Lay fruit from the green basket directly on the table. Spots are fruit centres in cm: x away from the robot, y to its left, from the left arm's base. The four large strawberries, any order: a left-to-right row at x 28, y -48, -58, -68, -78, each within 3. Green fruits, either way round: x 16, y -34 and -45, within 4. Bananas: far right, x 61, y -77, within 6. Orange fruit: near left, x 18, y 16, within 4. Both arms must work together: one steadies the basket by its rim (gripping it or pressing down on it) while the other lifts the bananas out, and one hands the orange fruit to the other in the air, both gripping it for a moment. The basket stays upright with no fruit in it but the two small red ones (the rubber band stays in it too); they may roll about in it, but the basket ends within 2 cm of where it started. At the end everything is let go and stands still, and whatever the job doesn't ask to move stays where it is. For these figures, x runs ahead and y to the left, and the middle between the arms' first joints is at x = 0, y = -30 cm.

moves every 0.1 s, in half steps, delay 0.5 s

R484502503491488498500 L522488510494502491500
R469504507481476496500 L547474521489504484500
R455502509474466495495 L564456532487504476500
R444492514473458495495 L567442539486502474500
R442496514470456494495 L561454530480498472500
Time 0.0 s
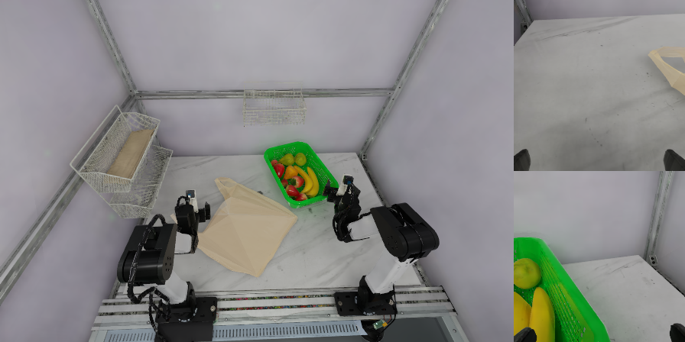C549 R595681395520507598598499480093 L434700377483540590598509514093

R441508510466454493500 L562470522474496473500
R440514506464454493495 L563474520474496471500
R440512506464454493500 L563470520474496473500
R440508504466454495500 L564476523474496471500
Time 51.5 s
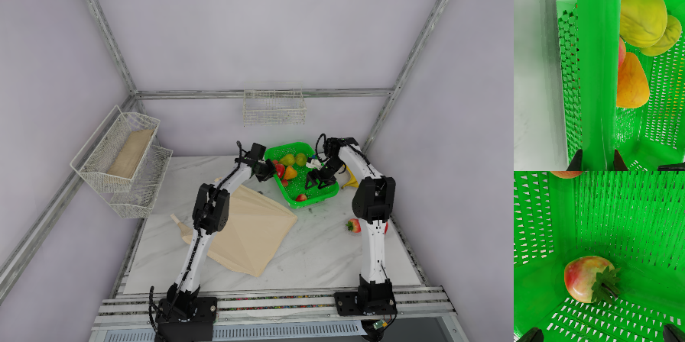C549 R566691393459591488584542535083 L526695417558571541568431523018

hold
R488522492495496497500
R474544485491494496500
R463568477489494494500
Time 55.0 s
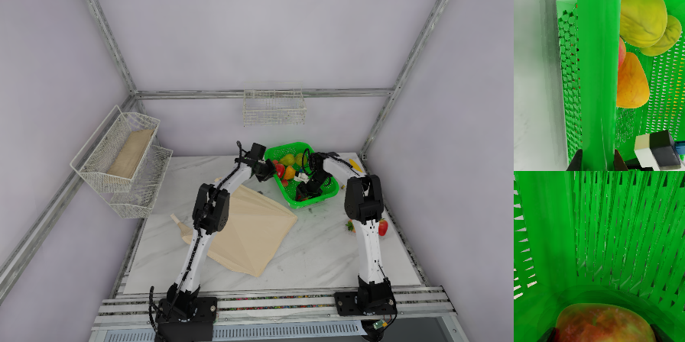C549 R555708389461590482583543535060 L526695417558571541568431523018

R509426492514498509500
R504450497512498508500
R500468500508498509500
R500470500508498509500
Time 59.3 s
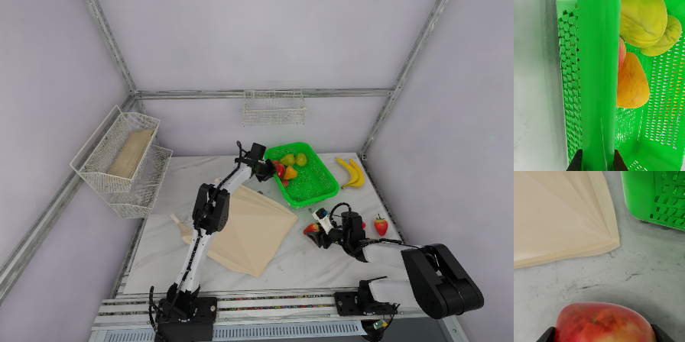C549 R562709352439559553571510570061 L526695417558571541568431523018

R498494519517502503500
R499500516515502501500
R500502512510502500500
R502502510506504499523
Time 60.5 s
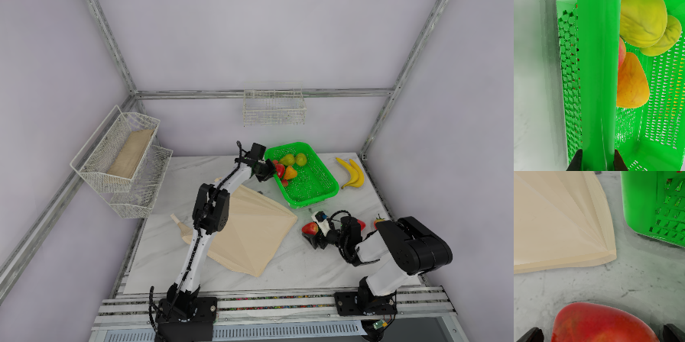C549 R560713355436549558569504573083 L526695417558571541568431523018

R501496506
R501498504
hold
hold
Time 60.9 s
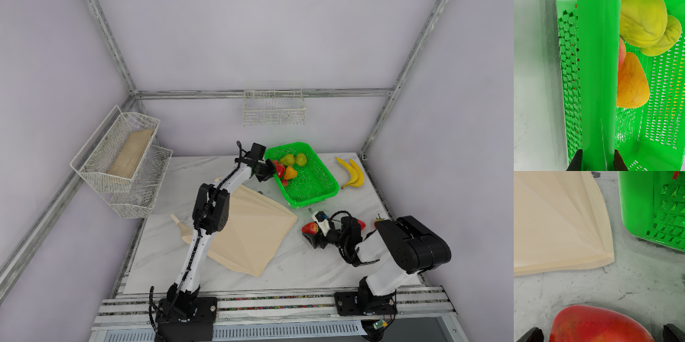C549 R560712356436548560569502572083 L526695417558571541568431523018

hold
R505482495
R512464489
R520430488496504503500
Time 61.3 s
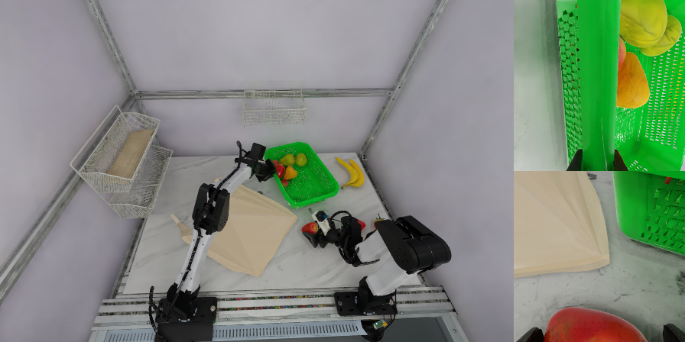C549 R561711357437547561570501571083 L526695417558571541568431523018

R523414485486506503500
R512408500471510506500
R503412514455514509500
R498438529441520512500
R500454539435526513500
R498484547441526512500
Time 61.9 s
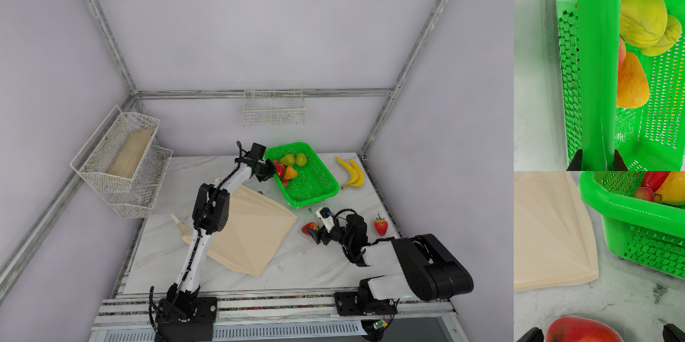C549 R564698359439541568573496568083 L526695417558571541568431523018

R495504554449524513500
R496522558457522511500
R495518564463520510500
R493504573471520510500
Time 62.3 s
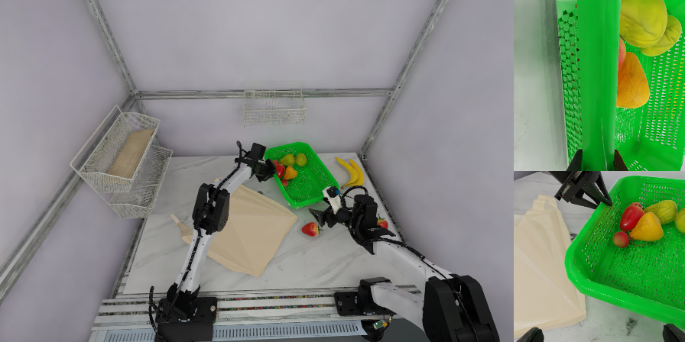C549 R564679366441543568577505563083 L526695417558571541568431523018

R490496578476518511500
R490500578478518511500
R487506576477518509500
R489514574475518509500
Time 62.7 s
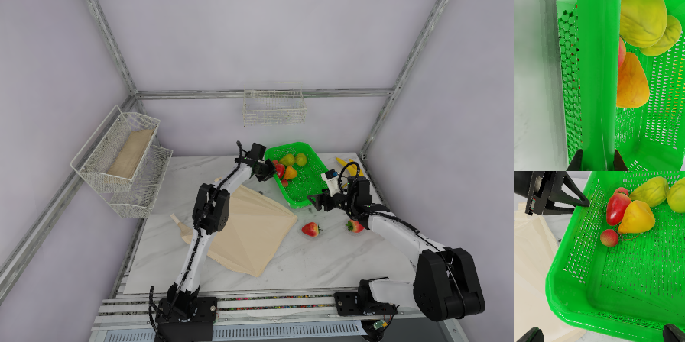C549 R564678377446555564583523550083 L526695417558571541568431523018

R489518574475518509500
R488524572475518509500
R488528570475518509500
R488530570475518509500
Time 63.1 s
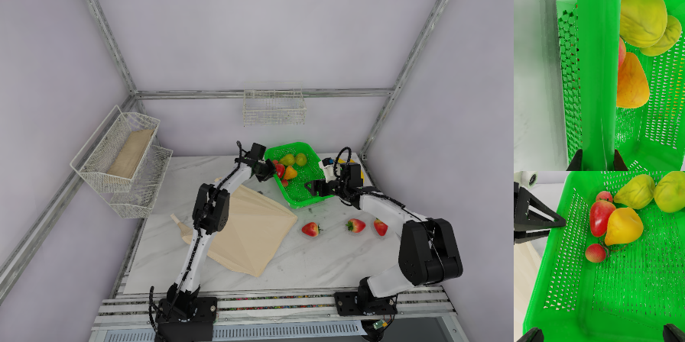C549 R563679393450560562587533538083 L526695417558571541568431523018

R488530570475518509500
R491520543481512506500
R491520535481512506500
R490518531481510506500
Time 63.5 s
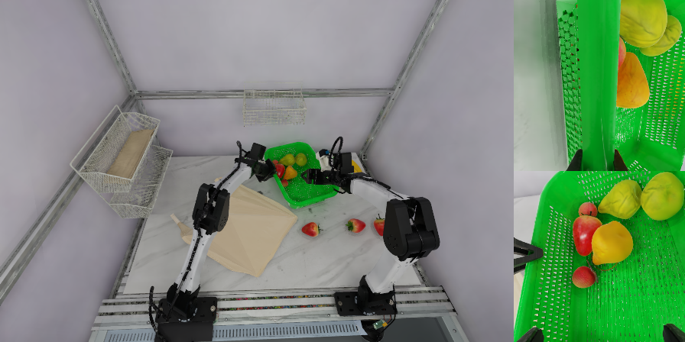C549 R562682405453563561588539528083 L526695417558571541568431523018

R490518539483510506500
R490518522486508503500
R493520514484506503500
R492514512486506503500
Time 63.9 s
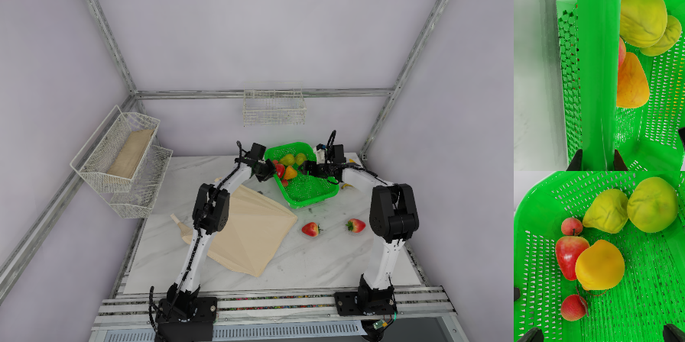C549 R561687417455567559588544516083 L526695417558571541568431523018

R492510518488506502500
R493512514488504502500
R492514510488504502500
R492514510490504502500
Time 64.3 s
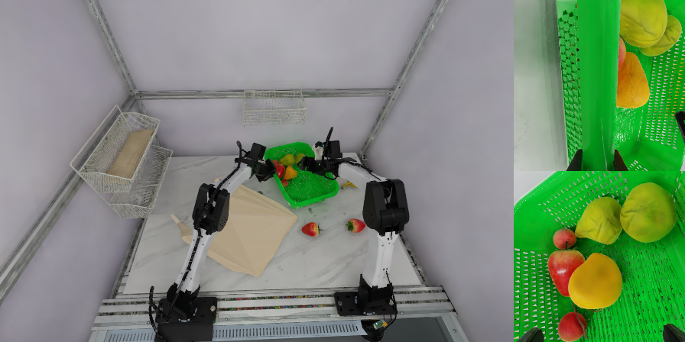C549 R560689423457569558588547509083 L526695417558571541568431523018

R491514508490504502500
R492512510490502502500
R493508504492502500500
R494506499494500499500
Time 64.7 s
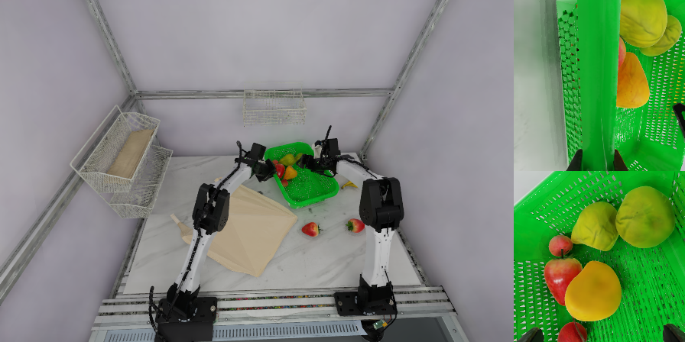C549 R560690427457570557587549506083 L526695417558571541568431523018

R494506493494500499500
R492504493494498499500
R493504495
R493504495
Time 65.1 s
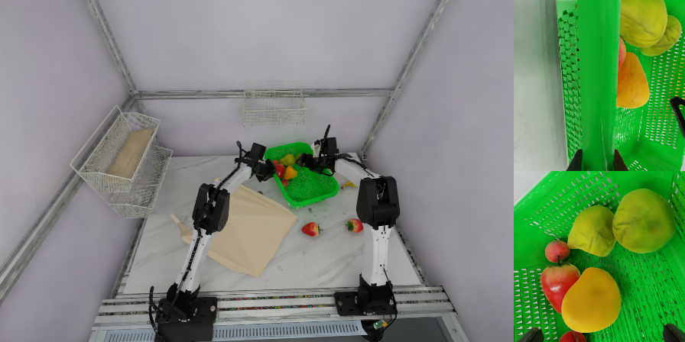C549 R560691429457570557587550503083 L526695417558571541568431523018

R493504495
R494506493
R495504497
hold
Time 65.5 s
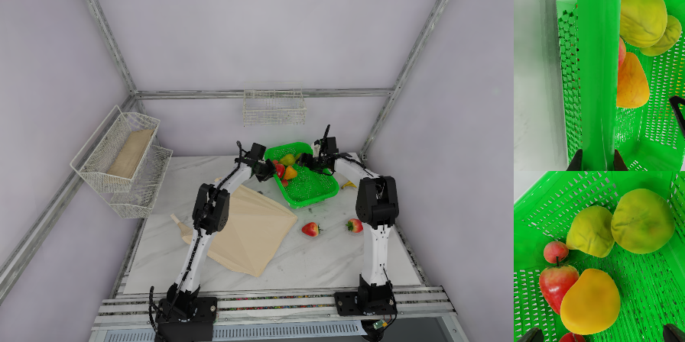C549 R560691429458571556587550502083 L526695417558571541568431523018

hold
hold
hold
R480518502506498501506
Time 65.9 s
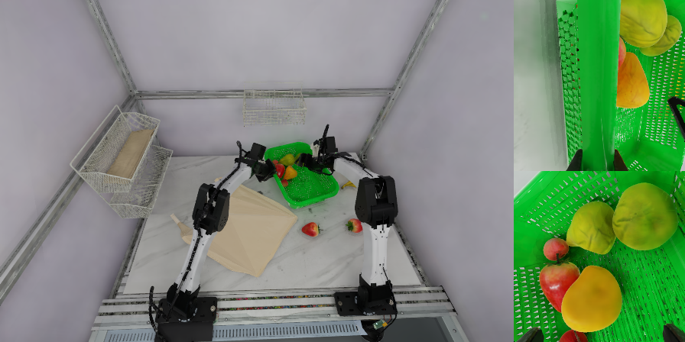C549 R559692429458572554587549502083 L526695417558571541568431523018

R462536502509496502506
R448558507511494502505
R445574509508496500500
R459570519508500500500
R474558522508502500500
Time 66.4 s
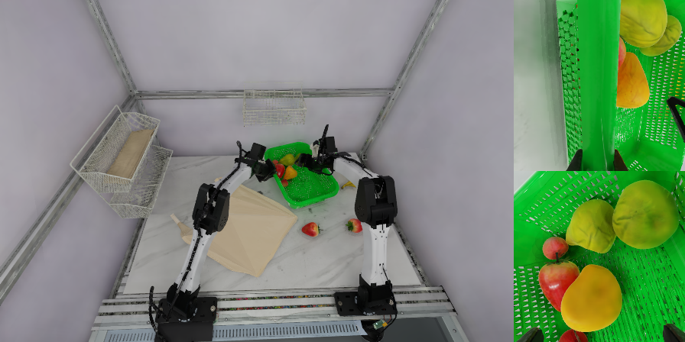C549 R559692429458573554587549502084 L526695417558571541568431523018

R486536521508504500500
R492524518506504501500
R493514516506504501500
R493508514506502501500
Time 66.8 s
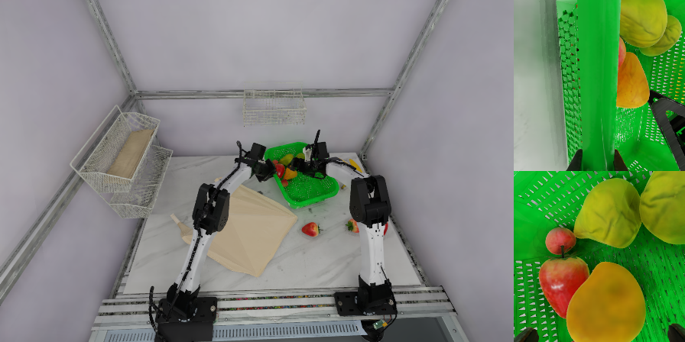C549 R549702429455571554587550507090 L526695417558571541568431523018

R495500513506502501500
R499498513506502501500
R500498510
R500498510
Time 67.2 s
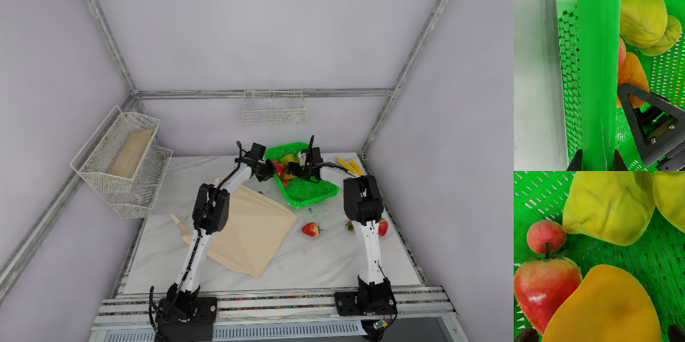C549 R547708430455571554587549507090 L526695417558571541568431523018

R500498508504502501495 L500500500500500500538
R500498508504502501495 L502500500500500500538
R500498508504502501491 L500500500500500500522
R501496506504502499491
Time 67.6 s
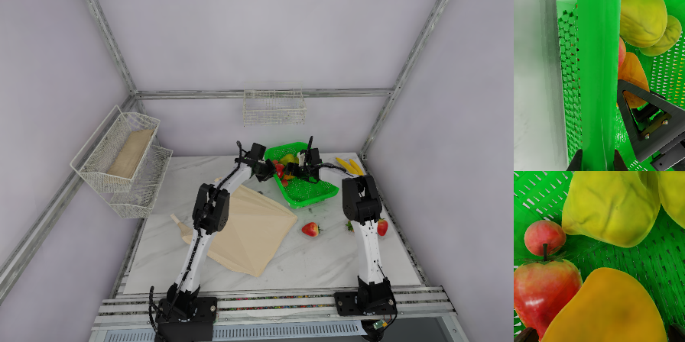C549 R546708431455571555587549507090 L526695417558571541568431523018

R500498502502500500491
R500500500500500500491
R500500498500500500491
R500502498500500500491
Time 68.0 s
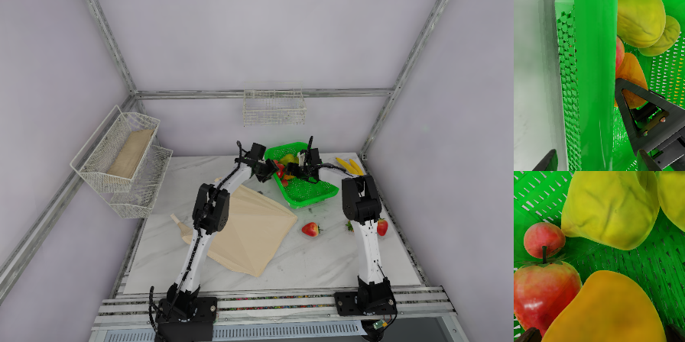C549 R546708432456570556587549507083 L526695418558570541568430523055

R500502498500500500491
R500502498500500500491
R501502496498500500491
R501502496498500500491
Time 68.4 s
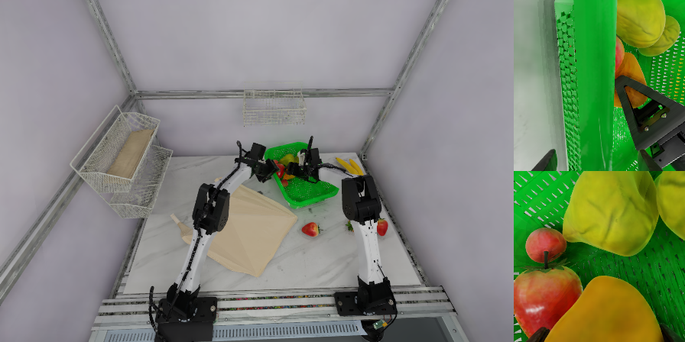C549 R546708432456569557587549507071 L526695418558570541568430523055

R501504496498500500495
R501502496498500500495
R505484493498500500495 L495494495
R506466489500500500506 L490488490
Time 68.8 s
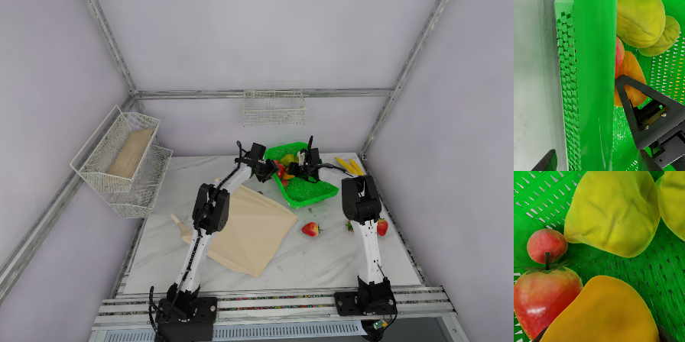C549 R546708432456569557587549507065 L526695418558570541568430523055

R508438482 L480476484
R511410475 L472466475498500498500
R512396477 L473460477
R504364471506502511500 L454444467493498495500
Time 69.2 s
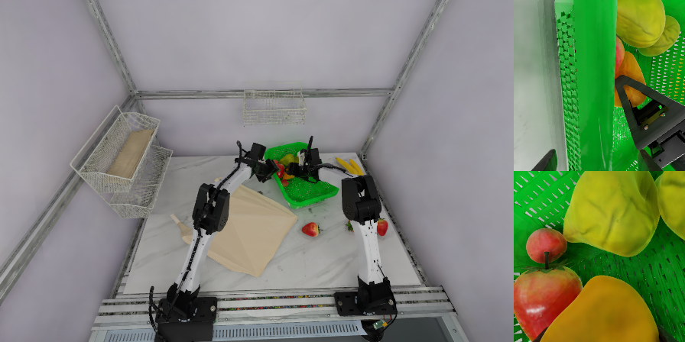C549 R546708432456569557587549507065 L526695418558570541568430523055

R496346460510506520500 L439438453484496493500
R484356450510510529500 L440448447473492489506
R471368447511510534500 L451460449467490487506
R460388457514508536500 L468480454464490485500
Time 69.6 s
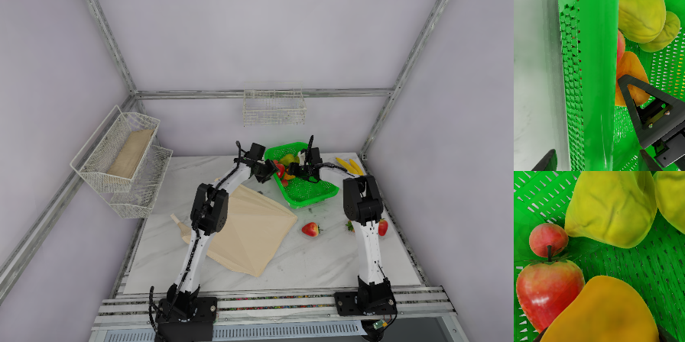C549 R547703430456570556587549506065 L525691415558570541568430523055

R452410455516508538500 L473496446456490483505
R449418453518510539500 L470494443449488480505
R446422448520510539500 L465482440446486476506
R445414450525512540500 L465472438444486475500
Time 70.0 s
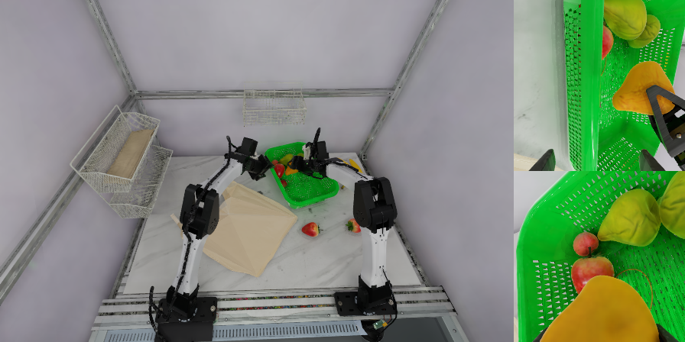C549 R546686423453564561582557503065 L517680411561569540564428528061

R446410456527514539500 L467464437445486473506
R450410457529516539500 L471462437443486471505
R453412459529518541500 L472458436443486471507
R454414456527520541500 L472456436443486471505
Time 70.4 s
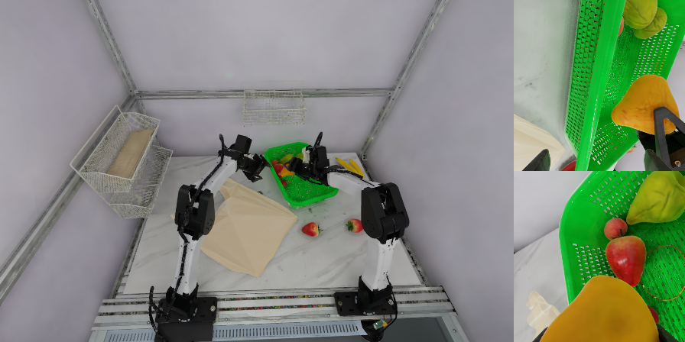C549 R539683413447557563573568500065 L513679405565571529556430544067

R454414456527520541500 L472454436443486471506
R457412458529520543500 L472454436443484471500
R460410457529520543500 L472454436443484471506
R462412457527522543500 L474456434441486471505
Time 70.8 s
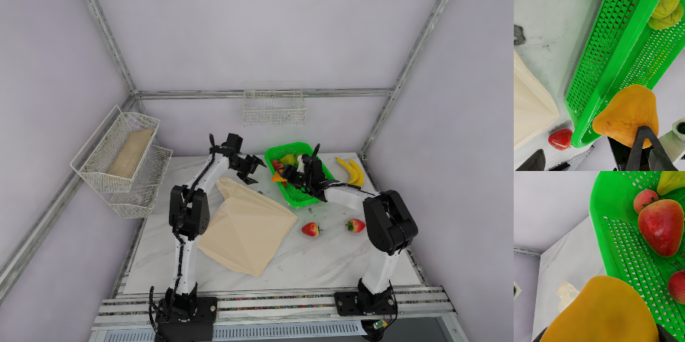C549 R529680402442545568562578501065 L508675398571568518544437564074

R468410462527522541500 L476466432441488471507
R473412469525520540500 L478476435441488473505
R485416477524520536500 L482482441446490476500
R498426490520516528500 L488488453458492482500
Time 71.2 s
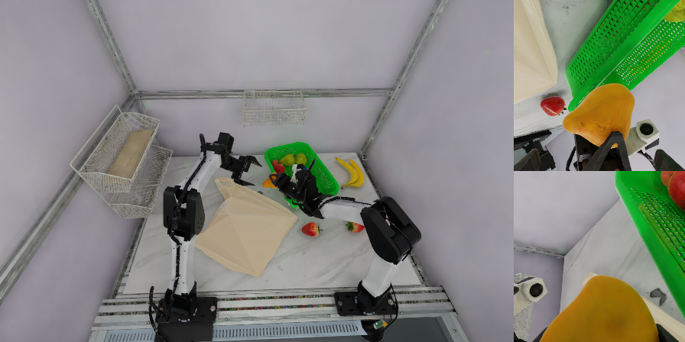C549 R519679391440533573550587502065 L504669392578562510532447579081

R500436492517514525500 L491488459462494485500
R501444494515512521500 L492490461465494487500
R498450488512510520500 L490490463467494487500
R496458489511510516500 L488490464467494487500
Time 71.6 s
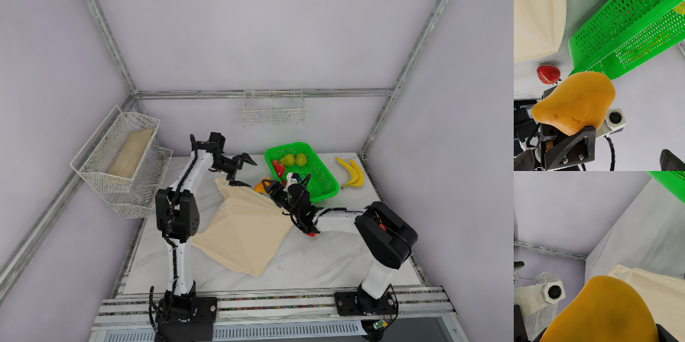C549 R511675383441520578538592505065 L500664386584554504522460589088

R498462490511510514500 L489490466469496488500
R498466492511508514500 L489492468469496488500
R498470492509508514500 L491492467469496488500
R499476494509508512500 L492492469471496488500
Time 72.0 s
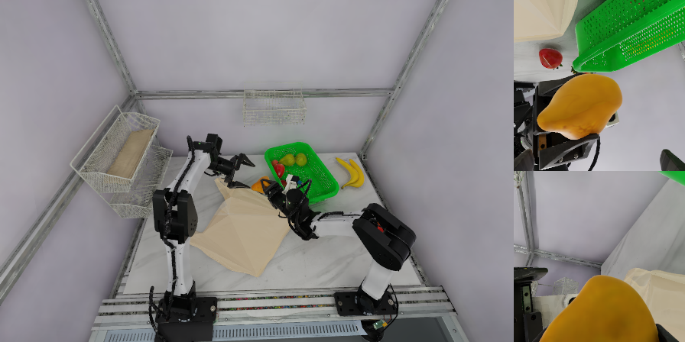C549 R510671381443512581531595508065 L499662384586551502518466592088

R502480498506506509500 L494494471473496489500
R504486501505506505500 L495496475476496493500
R507488505505506503500 L497498476476496493500
R505488503505504503500 L496498478478496494500
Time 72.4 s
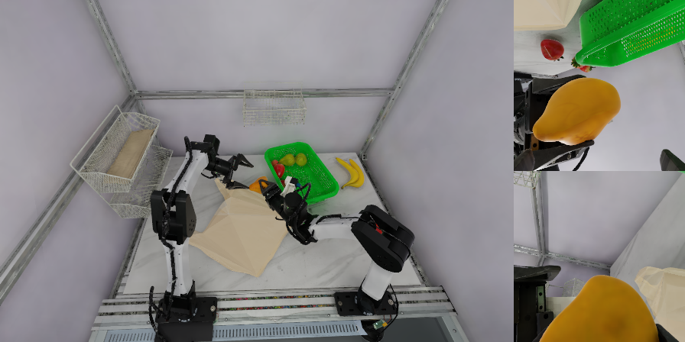C549 R508668379444506583526596510065 L498661382588548500516471594088

R505490503 L496500478478498494500
R503490504 L496498482483498495500
R502492502 L497500486487498497500
R502494502 L500500492491500498500
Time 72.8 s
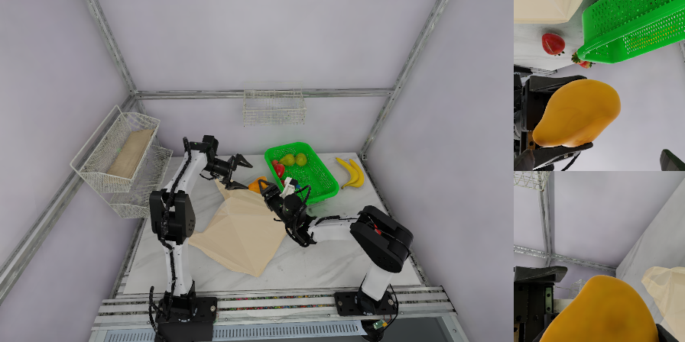C549 R507667378445504584524597511065 L498660381588547500515473595088

L501500496
hold
hold
L499500506
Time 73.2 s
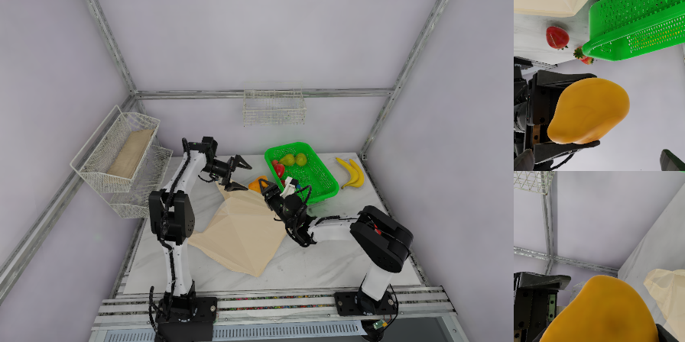C549 R508666378446502584523597512065 L497660379589545497513480597088

L499500506
L499500506
L501502504
L501506504
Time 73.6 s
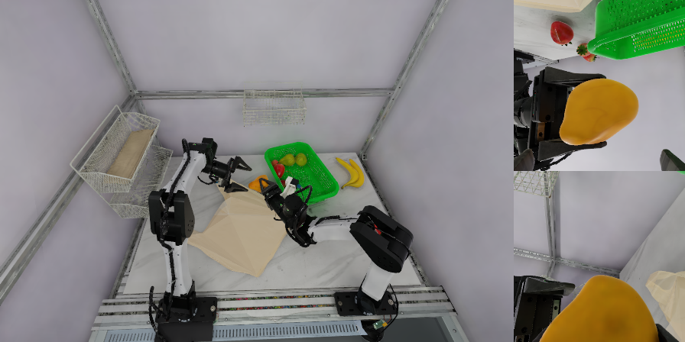C549 R508665378447502585522597512065 L497660378590544496513483598088

L501506504
L501506504
L505506503512506510500
L509508502522510518500
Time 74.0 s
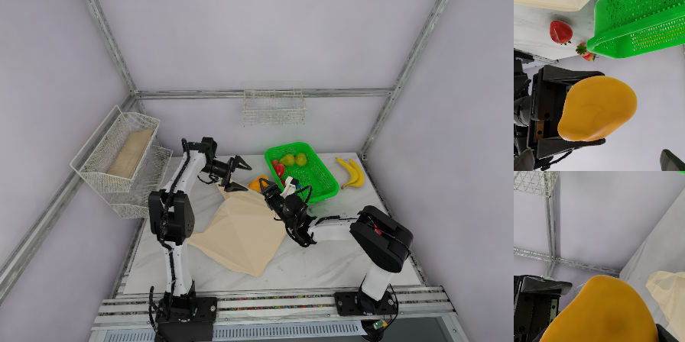C549 R508665378447502585522597512065 L497659378590544496513482598088

L513510501530516528500
L514518499532518534500
L517522494532520538500
L515528495531520541500
L514532497531518543500
L512530500533518542500
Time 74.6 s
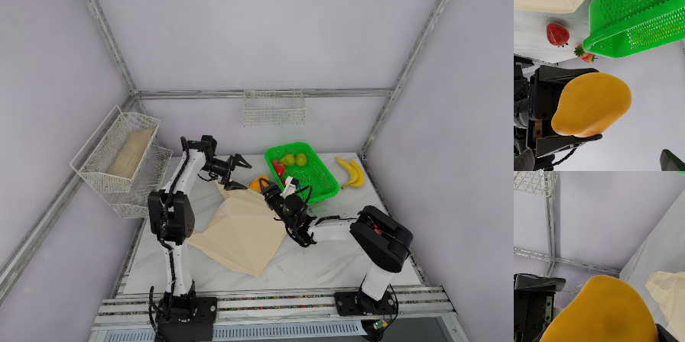C549 R508665378447502585523597512065 L497657379588548498516474595088

L519542502525514534500
L521544504517508525500
L522544506512504518500
L518540507509502512500
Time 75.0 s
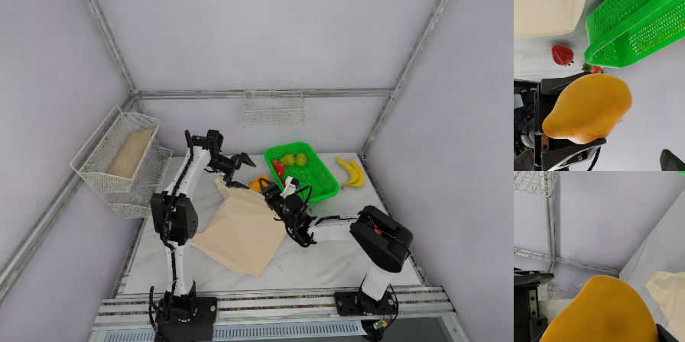C549 R508665378447502585523597512065 L500657378581559499528462588088

L518532508510500510500
L516524509510498508500
L516522507508498507500
L515516505508498507500
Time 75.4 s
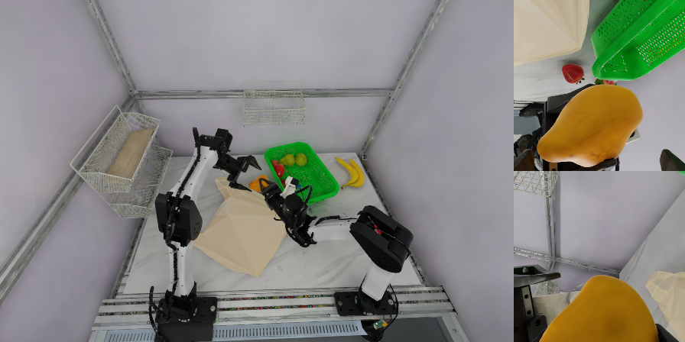C549 R508665378447502585523597512065 L504662377573569499540459582088

L515512505508498507500
L517514503506498507500
L513512501506498507500
L507512503505498505500
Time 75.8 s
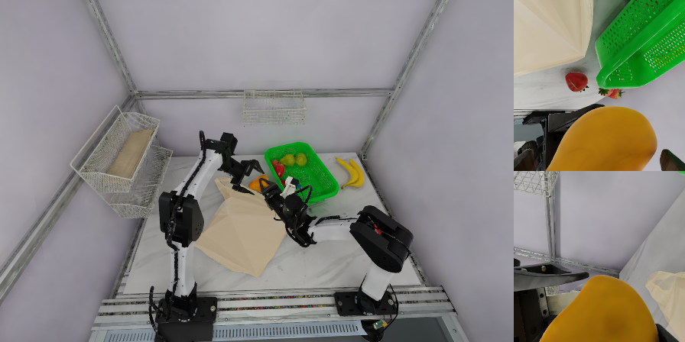C549 R508665378447502585523597512065 L506666378571570499542458581088

L502510502505496505500
L502508502505496505500
L502504502505496505500
L502498500505498505495
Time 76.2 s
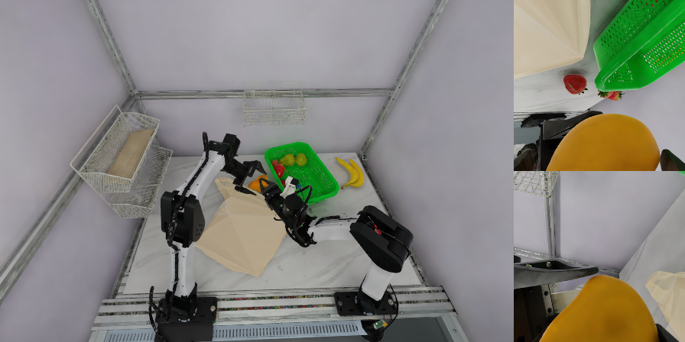C549 R508665378447502585523597512065 L509667378571570499542458580088

L502494500505498505495
L502494498505500503491
L499494496502500502491
L499496494500500502491
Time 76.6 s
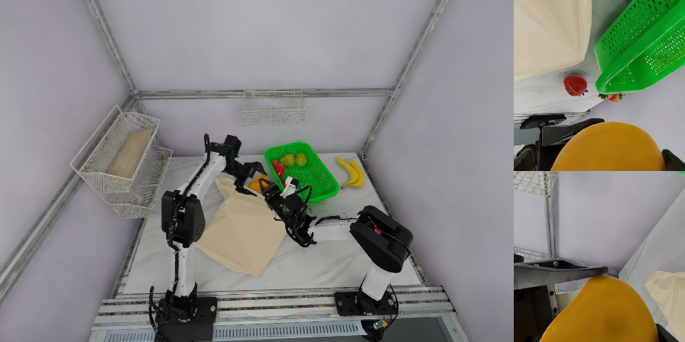C549 R508666378447502585523597512065 L509669378571570500542458581088

L500500492498502500491
L500500492498502500491
L500500492498502498491
L501500494498502498491
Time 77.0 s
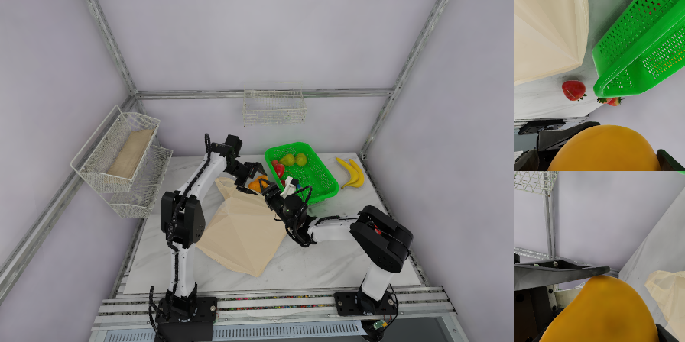C549 R508666378446502584523597512065 L509669379570572502542457580079

L501498496498500498495
L501498496498502498495
L501498496498502498495
L501498496498500498506
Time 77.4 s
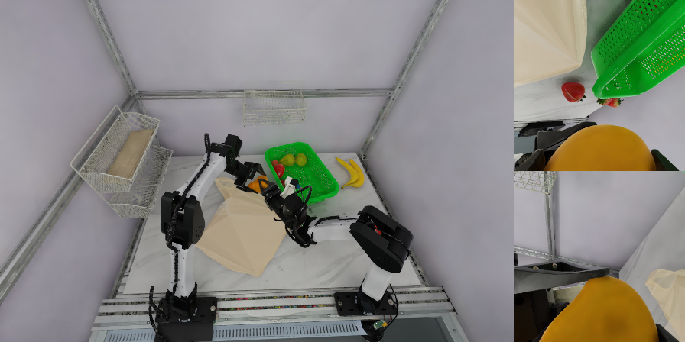C549 R507666378446502584523597512065 L509669379569572503542456579072

L501498496
L501498496
L501498496
L501500496
